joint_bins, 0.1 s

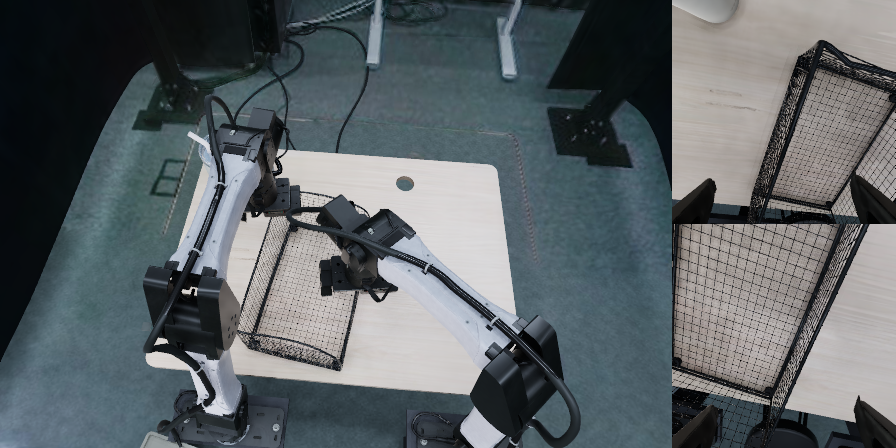R joints 44 101 90 -73 0 34, 251 14 154, 7 9 -99, 19 -98 -8, 91. L joints -6 109 109 -84 0 -15, 372 194 192, 11 0 -99, 16 -99 2, 90. Camera -34 32 910, 48 3 -87, 8 -100 1

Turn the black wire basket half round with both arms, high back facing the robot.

131 129 126 127 127 144 254 128 135 133 129 128 142 255
